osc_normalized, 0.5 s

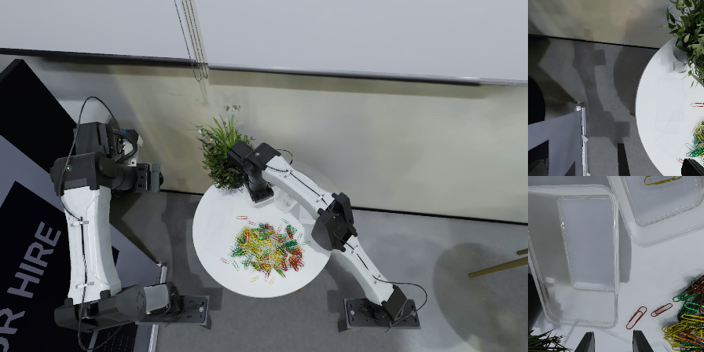R 344 63 94, 11 6 -99, -89 -43 -13, 28. L 271 352 306, 47 -1 -88, 1 -100 2, 92. Camera -106 18 924, 53 3 -84, 2 -100 -2

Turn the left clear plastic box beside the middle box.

[0.019, -0.004, -0.180, -0.020, 0.018, 0.004, 0.40, 0.000, 0.000, 0.000, 0.000, 0.000, 0.000, -1.00]
